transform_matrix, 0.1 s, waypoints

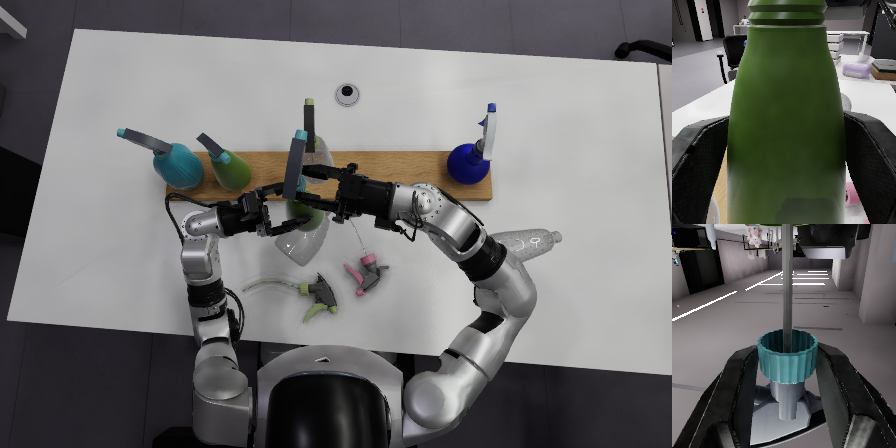R 307 47 321, 20 98 -6, -98 20 3, 27. L 308 49 208, 26 -97 2, -97 -26 2, 52. Camera 140 -20 859, 20 2 -98, 1 -100 -2
right matrix: -0.039 -0.979 0.199 0.307 -0.056 0.201 0.978 0.047 -0.998 0.027 -0.063 0.321; gripper: 0.027
left matrix: 0.012 -0.965 0.260 0.308 0.019 -0.260 -0.965 0.049 1.000 0.016 0.016 0.208; gripper: 0.052

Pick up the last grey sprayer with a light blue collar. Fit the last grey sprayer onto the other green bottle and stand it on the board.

right matrix: -0.030 -0.994 0.109 0.303 -0.060 0.110 0.992 0.046 -0.998 0.023 -0.063 0.296; gripper: 0.000
left matrix: 0.019 -0.982 0.190 0.303 0.025 -0.189 -0.982 0.047 1.000 0.023 0.021 0.211; gripper: 0.011
